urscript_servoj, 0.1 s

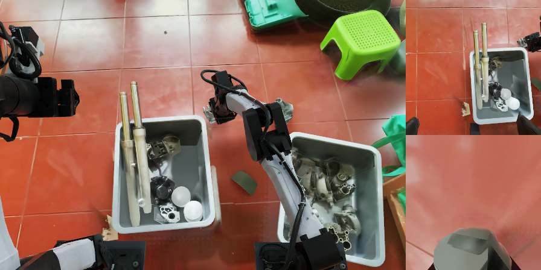R joints 19 177 137 -33 -3 85, 547 -55 32, 26 14 -95, -87 -39 -30, 47. L joints 13 77 100 -84 7 10, 278 296 561, 49 -1 -87, 2 -100 2, 92. Camera -26 4 1056, 43 0 -90, 1 -100 1
servoj([0.3301, 3.0952, 2.3835, -0.5679, -0.0440, 1.4781]) # right
rq_move(125) # right
servoj([0.2287, 1.3485, 1.7382, -1.4656, 0.1251, 0.1771]) # left
rq_move(0) # left

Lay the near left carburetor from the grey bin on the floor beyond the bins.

servoj([0.3323, 3.1043, 2.4241, -0.5685, -0.0225, 1.4822]) # right
rq_move(252) # right
